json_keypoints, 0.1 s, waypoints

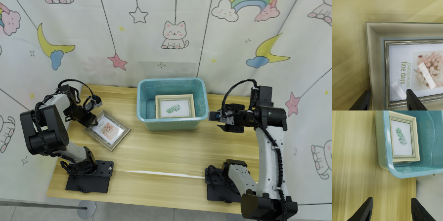R 184 -233 243, 34 50 -79, 92 0 40, 52. L 223 348 37, 8 -26 -96, -54 -82 17, 47. Camera -162 -40 955, 46 3 -89, 7 -100 1
{"right": {"points": [143.0, -293.5, 338.4, 151.0, -233.5, 228.6, 217.4, -233.3, 257.4]}, "left": {"points": [212.9, 379.2, 152.1, 204.8, 320.5, 42.5, 241.1, 375.8, 30.7]}}

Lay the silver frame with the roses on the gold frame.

{"right": {"points": [143.3, -292.4, 338.6, 150.7, -233.6, 228.2, 216.9, -233.2, 256.3]}, "left": {"points": [218.0, 379.7, 135.0, 213.4, 321.2, 24.9, 250.9, 377.3, 14.7]}}
